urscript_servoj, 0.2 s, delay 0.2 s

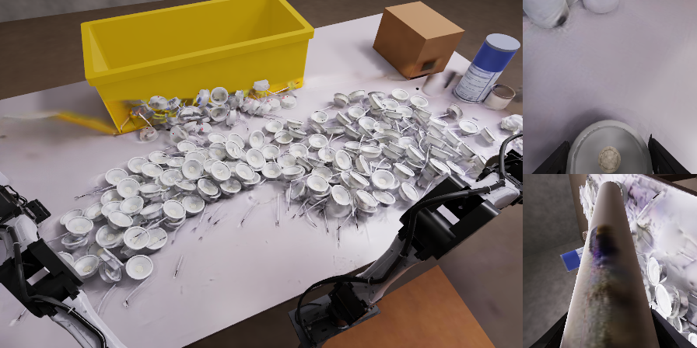R joints -83 112 88 -7 -20 90, 125 -787 210, 44 -76 -48, -6 51 -86, 70. L joints 25 155 132 -23 1 0, 617 513 29, 64 29 -72, 41 -91 0, 69. Camera -107 31 874, 56 -24 -79, -39 -92 0
servoj([-1.4505, 1.9627, 1.5351, -0.1236, -0.3487, 1.5723]) # right
rq_move(60) # right
servoj([0.4327, 2.7118, 2.3120, -0.4072, 0.0141, 0.0013]) # left
rq_move(62) # left

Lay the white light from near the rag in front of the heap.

servoj([-1.4513, 1.8274, 1.3391, -0.1362, -0.3598, 1.5897]) # right
rq_move(175) # right
servoj([0.4321, 2.4861, 2.1453, -0.4481, 0.0172, -0.0017]) # left
rq_move(177) # left
